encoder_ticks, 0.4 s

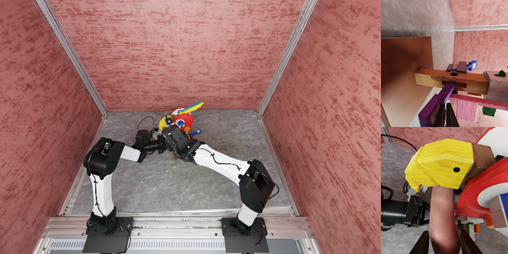R joints 50 97 79 -20 25 10, 362 23 230, 78 27 -56, 42 -90 14, 33. L joints -16 120 53 46 47 -71, 420 45 87, 38 -89 -25, 5 -25 97, 0. Camera -124 -60 889, 64 0 -77, 0 -100 0
2617,3155,2944,1823,2328,2159,33,1867,3417,2653,2570,2588,1235,0

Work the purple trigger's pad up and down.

2610,3168,2955,1834,2322,2154,0,1866,3426,2648,2544,2587,1233,0
